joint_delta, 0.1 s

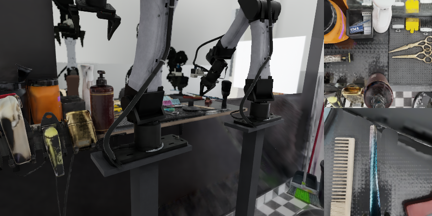R joints -19 94 53 -23 -16 -36, 360 -305 63, 48 13 -87, 34 -94 6, 13. L joints 9 75 92 -79 5 9, 281 258 301, 48 -2 -88, -3 -100 0, 92. Camera -388 451 220, 81 -55 -22, -56 -83 1

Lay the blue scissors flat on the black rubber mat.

R588429496447512517494 L500500500500500500501
